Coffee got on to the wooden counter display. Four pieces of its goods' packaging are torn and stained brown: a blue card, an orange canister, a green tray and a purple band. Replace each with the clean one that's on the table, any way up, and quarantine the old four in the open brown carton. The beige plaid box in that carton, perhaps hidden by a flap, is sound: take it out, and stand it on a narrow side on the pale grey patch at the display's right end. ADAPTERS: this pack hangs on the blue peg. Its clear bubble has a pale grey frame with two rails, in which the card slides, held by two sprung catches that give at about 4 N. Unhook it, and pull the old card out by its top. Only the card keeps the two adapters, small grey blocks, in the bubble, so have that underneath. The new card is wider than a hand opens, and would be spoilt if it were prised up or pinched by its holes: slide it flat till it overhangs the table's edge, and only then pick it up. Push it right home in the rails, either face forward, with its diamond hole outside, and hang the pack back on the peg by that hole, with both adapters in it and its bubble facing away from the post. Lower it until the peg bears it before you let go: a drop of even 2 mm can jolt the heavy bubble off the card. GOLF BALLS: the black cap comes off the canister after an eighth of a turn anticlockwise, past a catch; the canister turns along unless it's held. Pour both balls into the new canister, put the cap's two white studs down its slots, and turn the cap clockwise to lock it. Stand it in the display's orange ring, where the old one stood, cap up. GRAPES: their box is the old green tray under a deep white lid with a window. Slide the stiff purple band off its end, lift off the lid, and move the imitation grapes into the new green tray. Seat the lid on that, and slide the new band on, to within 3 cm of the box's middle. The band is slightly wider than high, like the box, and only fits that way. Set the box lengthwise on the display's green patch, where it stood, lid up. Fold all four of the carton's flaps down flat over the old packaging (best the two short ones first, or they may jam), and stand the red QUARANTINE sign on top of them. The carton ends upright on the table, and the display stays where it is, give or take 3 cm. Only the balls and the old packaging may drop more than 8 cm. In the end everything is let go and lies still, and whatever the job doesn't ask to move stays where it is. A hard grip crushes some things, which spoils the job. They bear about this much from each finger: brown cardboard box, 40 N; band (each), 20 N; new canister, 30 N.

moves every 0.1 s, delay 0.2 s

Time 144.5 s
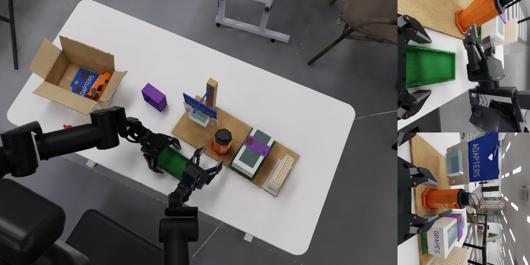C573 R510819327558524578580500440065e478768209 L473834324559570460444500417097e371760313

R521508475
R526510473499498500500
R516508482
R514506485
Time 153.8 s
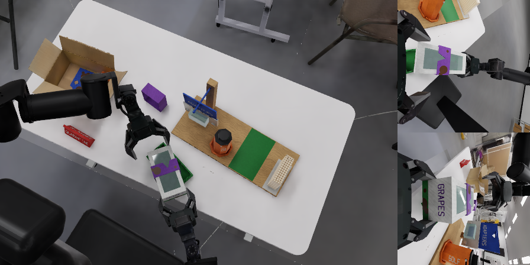C573 R474820296468526591595500533081e493753184 L460798321529571436409501459103e364741332

R493498506501495500490
R492499506501495500490
R494499505501497500490
R497499504
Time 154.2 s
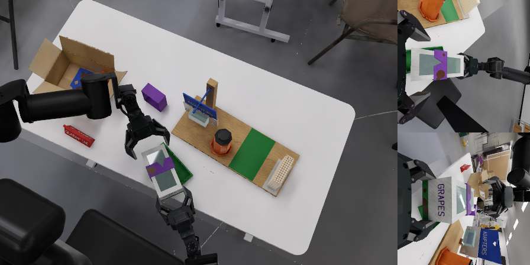C573 R471821298462526589592500539081e493753185 L460798321529571436409501459103e364741332

R499499503
R499498502
R499498502
R499498502
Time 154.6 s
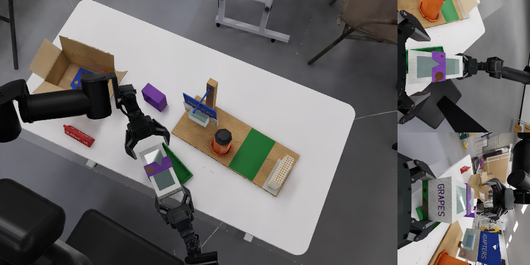C573 R470821298461526588591500541081e493754186 L460798321529571436409501459103e364741332

R499499502
R499499501
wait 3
L503510491
L506518483500499501500
L505519481
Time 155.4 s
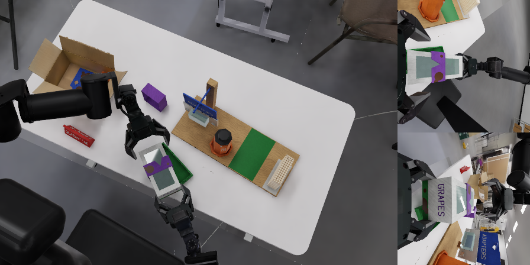C573 R469820299461526588591500541081e493754187 L460799320530571437409501458103e364742332

L505514485
L505512489
L504511491
L502508494
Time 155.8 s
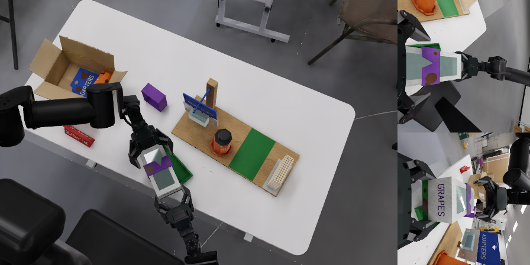C573 R469820299461526588591500541081e493754187 L462804314530571436409500458103e366744330

L502506495
L502506495
L502506494
L502506495
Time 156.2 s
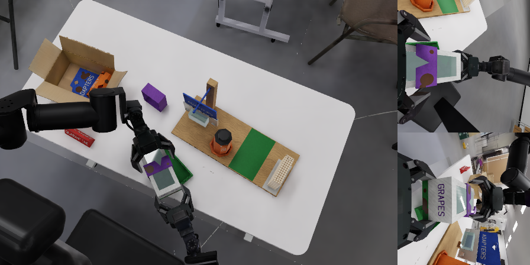C573 R469820299461526588591500541081e493754187 L463807312530571436409500458103e367746329

L502506495
L502506495
L501504497
L501502499
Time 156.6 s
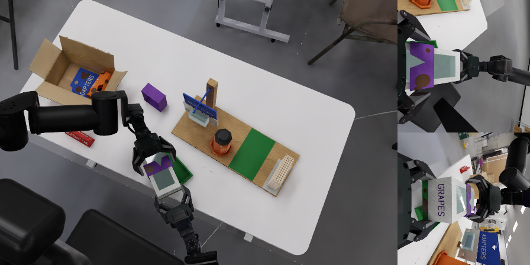C573 R469820299461526588591500541081e493754187 L464809310530571436409500458103e368747328

hold
hold
L500500500500500500495
L500500500500500500495
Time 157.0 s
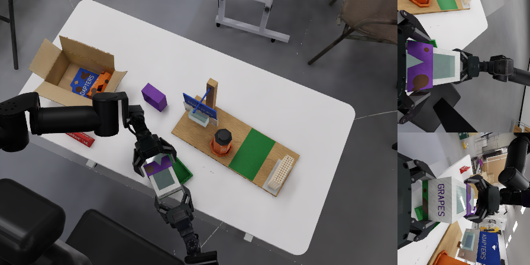C573 R469820299461526588591500541081e493754187 L464810310529571436409500458103e369747327

L500500500500500500491
L500500500500500500491
L500500500500500500491
L500500500500500500491
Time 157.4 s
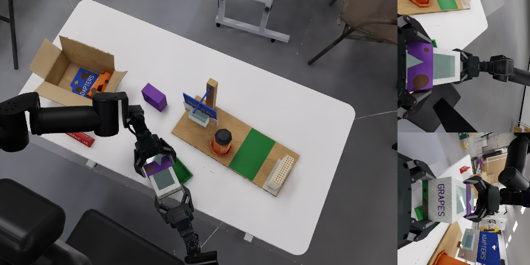C573 R469820299461526588591500541081e493754187 L464810310529571436409500458095e369747327

L500500500500500500494
L500500500500500500495
L500500500500500500495
L500500500500500500495
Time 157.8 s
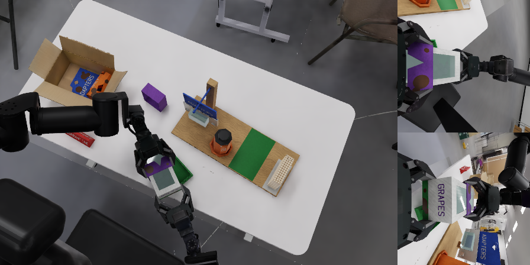C573 R469820299461526588591500541081e493754187 L464810310529571436409500458089e368747327

L500500500500500500506
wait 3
L496500509
L492499518
L487499527
L486499531
L486499533
L486499533
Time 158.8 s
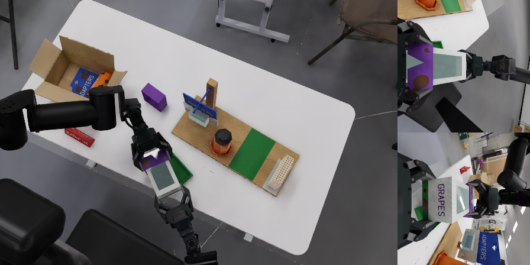C573 R469820299460526588591500541081e493754187 L461810316529571436409500459089e368746328

L484497533501499500500
L482496533502500501500
L477489527505503502500
L474483520509505502500
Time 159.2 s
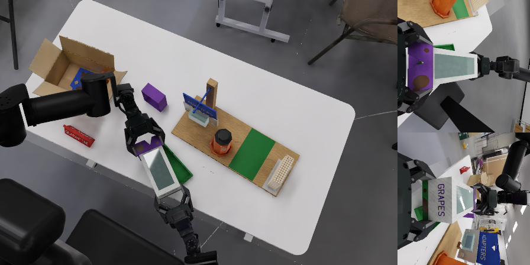C573 R469820299460525588591500541081e493754187 L454810329529572437409500459089e366743331

L473480517510506502500
L482487510506504502500
L482487510506504502500
L476483511509506502500
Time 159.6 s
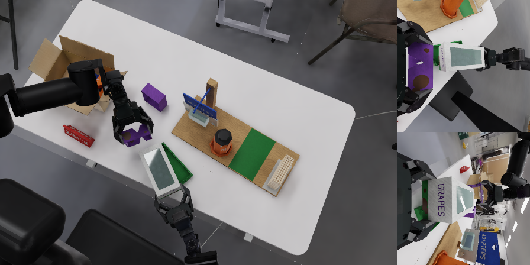C573 R469820299461525588591500541081e493754187 L445804337523579443406501465089e358738335

L472479517510506502500
L482486511506504501500e484493503
L482487510507504502500e485493502
L476484510508506502500
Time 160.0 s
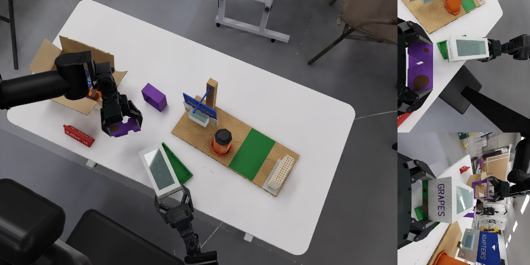C573 R469820299461525588591500541081e493754187 L436798342516585451404502472089e351733337

L472479515510506502500
L482486511507503501500
R487500508 L483487511506504501500
R474501516 L477486514508506502500
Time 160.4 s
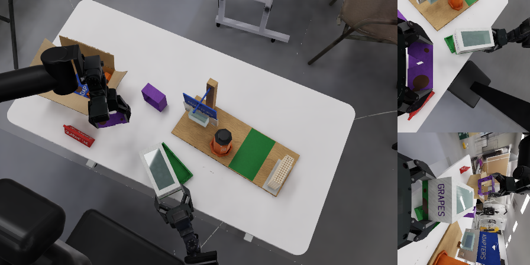C573 R469820299461525588591500541081e492755187 L426792346510591460402502480089e343730338

R464497521501501501490 L473483518510506503500
R476496515 L482488512507504502500
R476496514501501501490 L484492513507504501500
R473499519501502500490 L478494518509506502500e488484502
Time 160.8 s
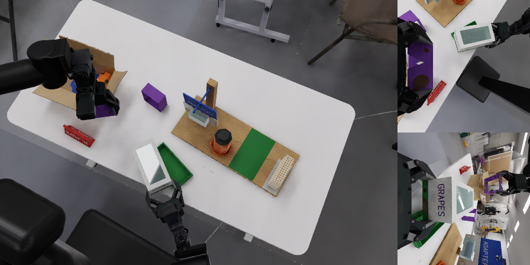C573 R461822304462527588592500540081e489758189 L418787351505595469401501487089e338725339

R465497522502502501490 L474492522510506503500e486481502
R477497515 L483494515507504502500
R477499516501503501490 L485497516506504502500
R474502521500506500490 L480501521509506503500
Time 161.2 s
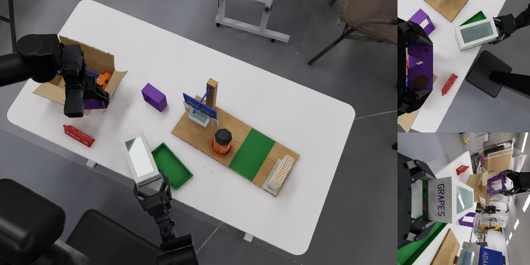C573 R451822310465527590593500537081e484762192 L409784358500598481400499495089e333720340

R467502523501506501490 L476501526510506503500
R478500515501504501490e477511508 L485500516506504501500
R479502516500505501490e474511509 L486503518506503501500
R477505521500509501490 L482507525509505502500
